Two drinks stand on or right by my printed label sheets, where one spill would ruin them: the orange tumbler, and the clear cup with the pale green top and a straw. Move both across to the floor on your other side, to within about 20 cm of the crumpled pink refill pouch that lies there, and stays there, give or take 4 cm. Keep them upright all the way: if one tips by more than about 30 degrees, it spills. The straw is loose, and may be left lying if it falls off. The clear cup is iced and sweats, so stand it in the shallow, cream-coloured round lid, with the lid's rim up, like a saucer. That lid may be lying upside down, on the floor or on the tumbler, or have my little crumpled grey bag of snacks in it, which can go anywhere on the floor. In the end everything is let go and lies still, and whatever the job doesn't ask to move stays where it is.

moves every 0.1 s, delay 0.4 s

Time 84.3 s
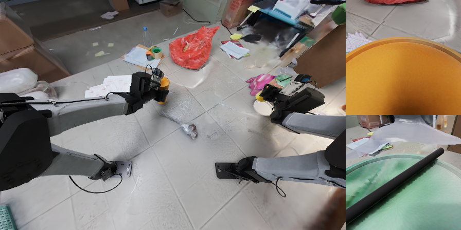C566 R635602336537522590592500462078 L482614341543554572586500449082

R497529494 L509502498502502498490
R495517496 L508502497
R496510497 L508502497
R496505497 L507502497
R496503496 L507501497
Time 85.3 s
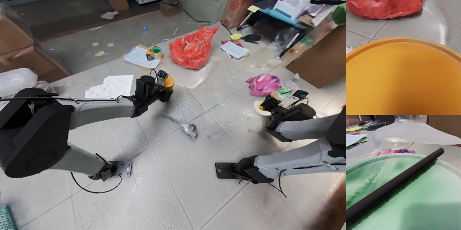C566 R644615328546520587588500453078 L487615344547545576585500447082

R497500498 L504501497
R498500499 L504501497
L504501497
L504501497
L503501498
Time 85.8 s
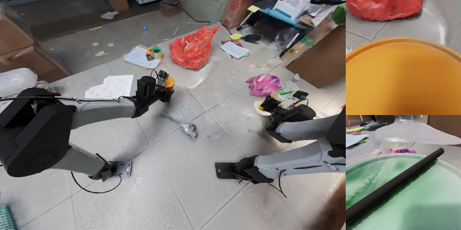C566 R643615327545520587589500454078 L488615344547545576585501447082

L502501498
L501501499
L501501498
L501501498
L501501499
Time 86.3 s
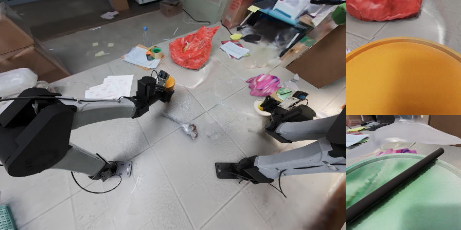C566 R643615327544520587589500455078 L488615343548544576585501447082

hold
hold
hold
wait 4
R500500500501501499514 L499500500500499500514
R500499500501501499514 L499501500500499500511
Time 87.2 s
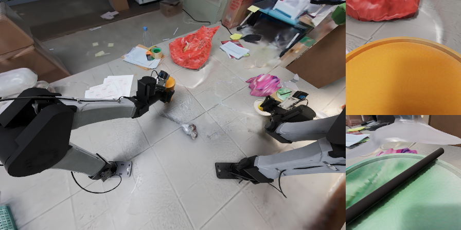C566 R643615327544520587589500455078 L489615343549544575584500445082

R500500500500501500511 L499500501500499501509
L497485509505498499500
L497475512508497498500
L497476512507497498500
L498478510506497499500
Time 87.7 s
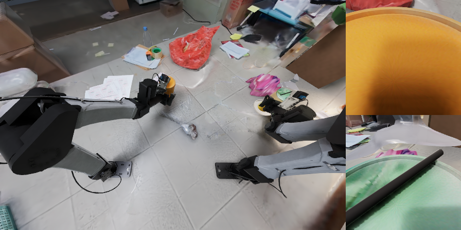C566 R643614327544519587589500455091 L489620340550550571583498444091

L499479509506498499500
R499500496 L497479505506498499500
R497499492 L495482499505499499500
R492497482 L487487487503499499500
R487495474 L480494474
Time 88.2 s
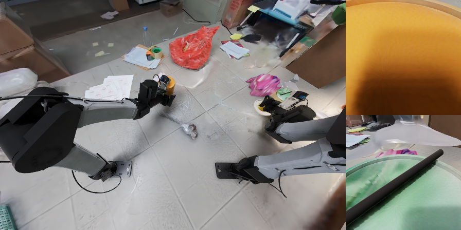C566 R642614327544519587589500455091 L490620340550549571583498444092

R478492473501497499500 L465500467498497502500
R470491476501495499500 L455500468498495502500
R457491495501489499500 L439499480497489503500
R448493511501485499500 L429499490496485503500
R437498529500480500500 L421499499496481503500
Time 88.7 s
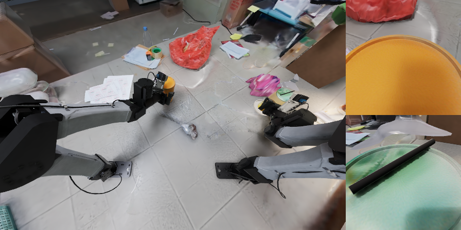C566 R639614320546521587588500453091 L486611337550543575583499445092

R431501538499478500500 L417498503496479503500
R428501538499478500500 L416499501495478502500
R429498537500480500500 L416499497495477502500
R430497533500481499500 L425500492495479502500
R430495531501482500500 L434502489495482501500
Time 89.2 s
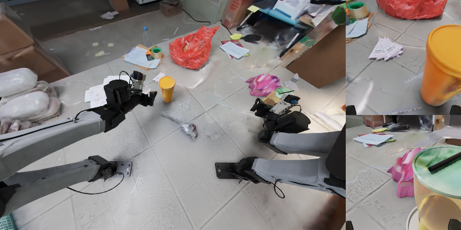C566 R620611322531519593595500469091 L460604333535543583592499461092

R428497525500483500500 L452506489495487501500
R426498522500483500500 L466507491495491501500
R425498516500484501500 L483510493495496501500
R425498512500484501500 L492510496496498501500
R424499505500484501500 L497509497
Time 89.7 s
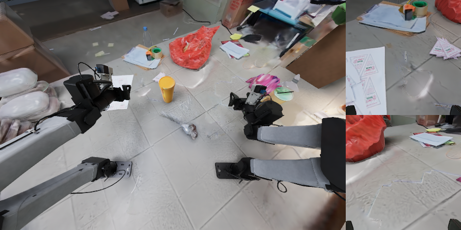C566 R586610334499519598600499501091 L428598333508544589600499492092

R424499501500484501500 L498509497
R424499495500484501500 L498509497
R424498491499484501500 L498510497
R425499485499484501500 L498509498
R425498481500484501500 L498508498
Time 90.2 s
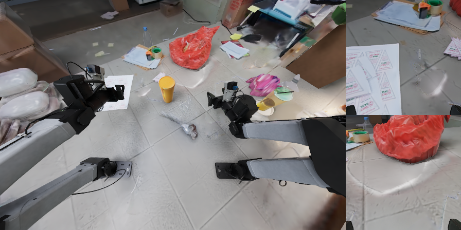C566 R552609337471519594595498530091 L422597331503546589600499498092

R433499480500486501500 L499508498
R441499480500488501500 L500507499
R457500487499492501500 L500507499
R468500492499495501500 L500506499
R482500499 L500506499
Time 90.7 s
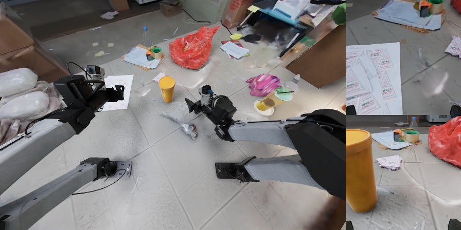C566 R519609328447519582584498555091 L422598331502547588600500498092

R489500502 L500504500
R493501505 L500503500
R493501505
R493501504
R493501504
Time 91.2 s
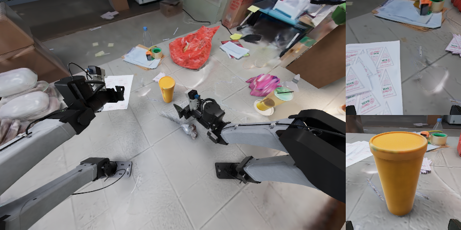C566 R506608321438519576577498564091 L422599331502548588600500498092

R495500503
R497500502
R498500501
hold
hold
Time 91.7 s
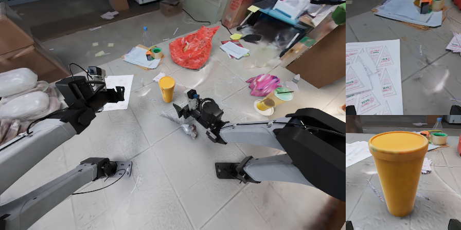C566 R504609322438519576577499563091 L422600331502548588600500498092

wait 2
R497500504
R494501507
R486503516
R481505522
R476506528
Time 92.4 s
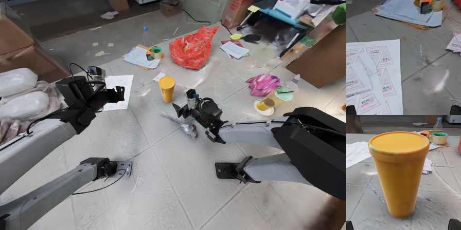C566 R504609322438519576578499563091 L422600331502548588600500498092

R474507530
R476506528
R479505524
R483504520
R485504518
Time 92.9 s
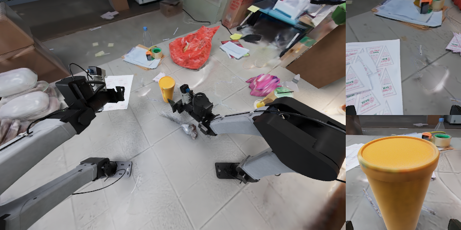C566 R496610331438519576577499563091 L422600331502548588600500498092

R488504515
R490504512
R493503509
R495503506
R498503503
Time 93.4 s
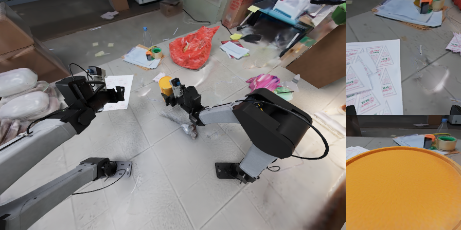C566 R488612341438519576577499563091 L422600331502548588600500498092

R499503501
R500504501
R500504500
R500503500
R500503500
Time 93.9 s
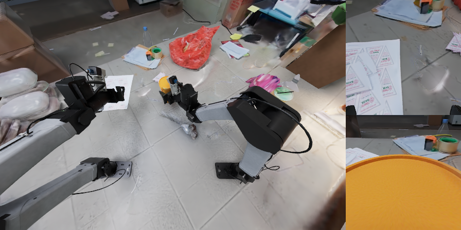C566 R485612345438519576578499563091 L422600331502548588600500498092

R500503500499500499470
R500502500500500500470
R500501500500500500482
R500501500500500500482
R500501500500500500482
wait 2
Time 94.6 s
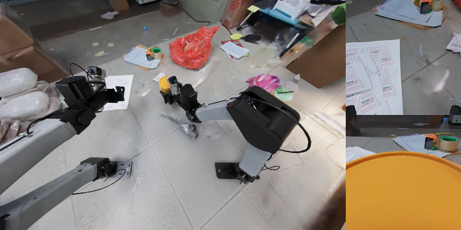C566 R485613345438519576578499563081 L422600331502548588600500498092

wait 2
R500499501
R500498501
R499493502
R498488502
R498476503
R499464502
R507450505502502501490
R514436508504504503490
R531427519507510505490
R544419529510514507490
R565420539511521508490
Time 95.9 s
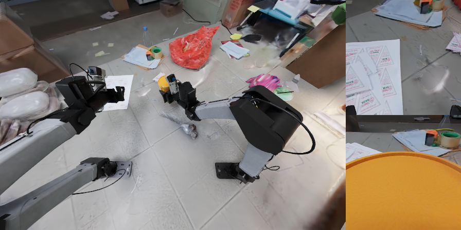C566 R484613346439526575578499563081 L422600331502548588600500498092

R576427542511524507490
R582438538510525506490
R584445534509526505490
R586452529509526504490
R588456524510526503490
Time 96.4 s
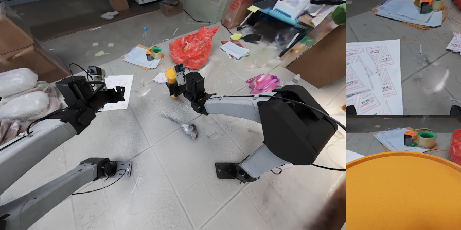C566 R498603353451529582586499552081 L422600331502548588600500498092

R590461518510526503490
R592465513509527503490
R593469506508527502490
R594473500508527502490
R593475494508527501490
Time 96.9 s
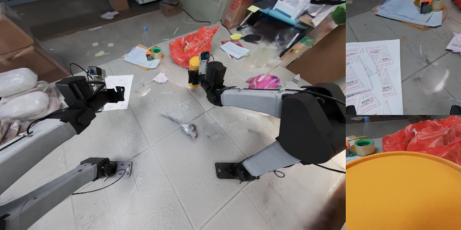C566 R531598367481527594598497520081 L422600331502548588600500498092

R593477490507527501490
R592480485507527500490
R591482481508527500490
R588487475507527500490
R586494472506527500490
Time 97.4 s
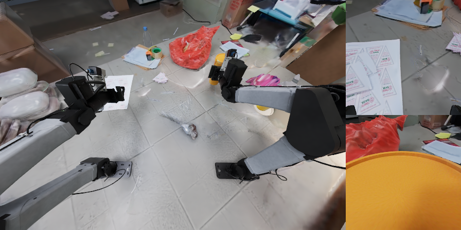C566 R568599371515526595599497485081 L422600331502548588600500498092

R574503472505524500490
R564512474504521499490
R543525479501515500490
R529532483500510500490
R516526487500506500490
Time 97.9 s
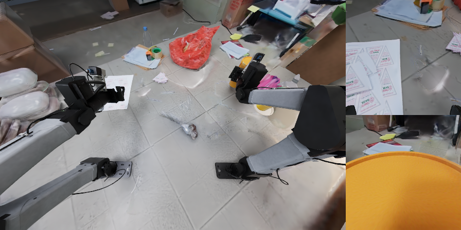C566 R603599365547522586588497452081 L422600331502548588600500498092

R510520490501504500490
R508509492502503500490
R507502493502503499490
R507502492
R507502492
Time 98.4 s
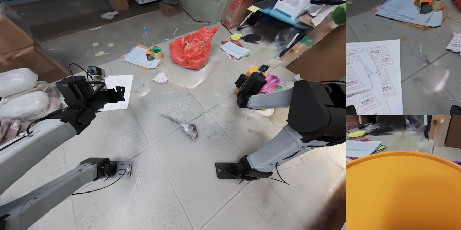C566 R616612361559521578580497440081 L422600331502548588600500498092

R506502492
R506502492
R506502492499502500514
R506501492499502500512
R506502492499502500509
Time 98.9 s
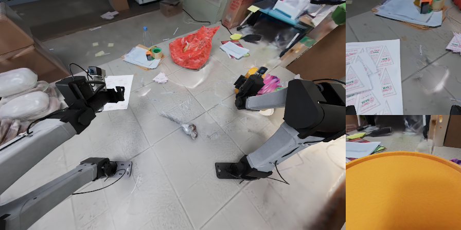C566 R616613361560519578579499439081 L422600331502548588600500498092

R504500494
R502498497
R502497497
R502496498
R501496498
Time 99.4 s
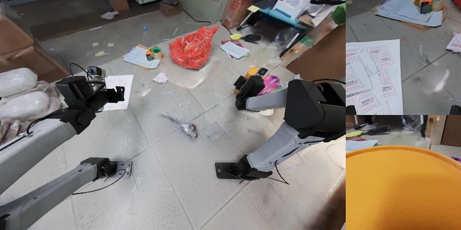C566 R617614359561520577578498438091 L422600331502548588600500498092

R499495497
R496494495
R491493489
R486491484
R478487477
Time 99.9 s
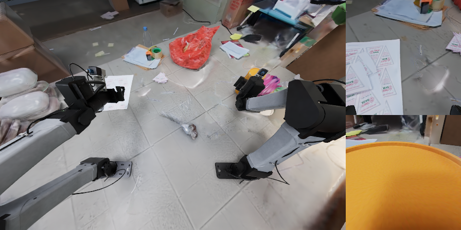C566 R618614359561520576578498438091 L422600331502548588600500498092

R471483473
R468480473
R470479474
R477485481
R481489487
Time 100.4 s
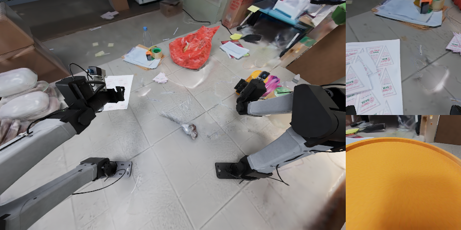C566 R615612351563521575577497437091 L422600331502548588600500498092

R487495494
R490498498
R492499502
R491500503
R491500503
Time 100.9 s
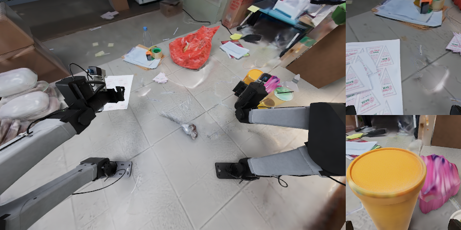C566 R607605341563519575577497436091 L422600331502548588600500498092

R491500503500497501500
R493500503
R495499502
R497498502
R498498502
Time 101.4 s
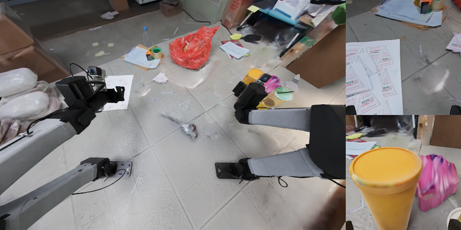C566 R606605340563519575577497436091 L422600331502548588600500498092

R499499502
R499499502
R499499502
hold
hold
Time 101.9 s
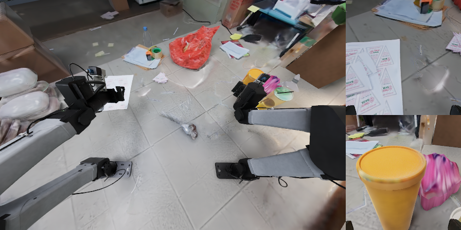C566 R605605341563519576577498437091 L422600331502548588600500498092

hold
hold
hold
hold
hold
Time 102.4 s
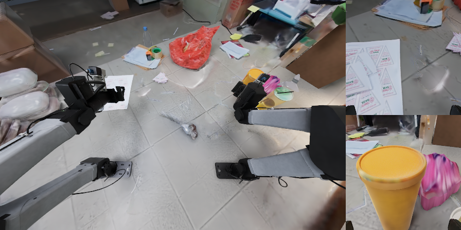C566 R605605341562520576577498437091 L422600331502548588600500498092

hold
hold
hold
hold
hold
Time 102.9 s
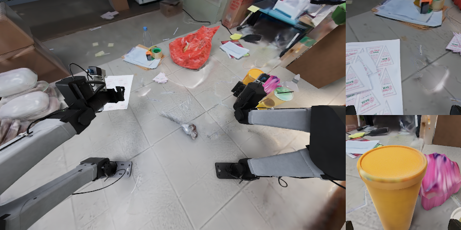C566 R605605341562520576578498437091 L422600331502548588600500498092

done
